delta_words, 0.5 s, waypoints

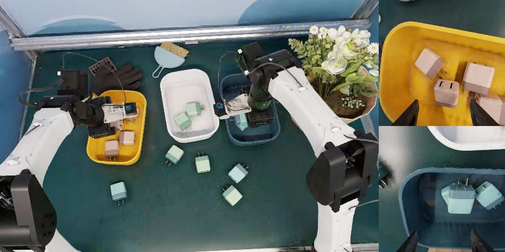R 167 732 331, 0 100 0, -14 0 99, 62. L -243 760 334, 26 92 30, 17 26 -95, 62. Camera 847, -2 92 38, 100 2 0

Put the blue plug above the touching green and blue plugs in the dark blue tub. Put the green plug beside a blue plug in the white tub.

R left 14 up 3 near 61 ccw 15 open 1 L right 62 up 40 near 35 tipnear 7 ccw 16 tipright 3 open 1
